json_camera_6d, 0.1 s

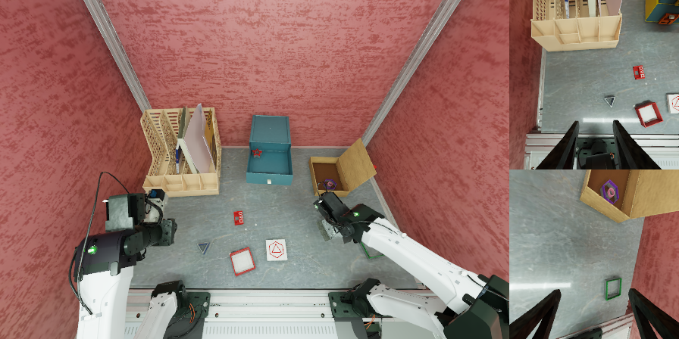R 312 196 701, 35 19 92, 86 -46 -23, 91. L -267 177 579, -1 14 99, 100 0 1, 48. Camera 799, 1 -63 -78
{"right": {"position": [0.312, 0.196, 0.701], "rotation": [-0.374, -0.869, 0.324, 0.860, -0.456, -0.230], "gripper": 0.091}, "left": {"position": [-0.267, 0.177, 0.579], "rotation": [-0.002, -0.990, 0.144, 1.000, -0.001, 0.010], "gripper": 0.048}}

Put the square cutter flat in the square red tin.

{"right": {"position": [0.337, 0.222, 0.697], "rotation": [-0.408, -0.789, 0.459, 0.861, -0.500, -0.096], "gripper": 0.092}, "left": {"position": [-0.267, 0.177, 0.579], "rotation": [-0.002, -0.990, 0.143, 1.000, -0.001, 0.009], "gripper": 0.048}}
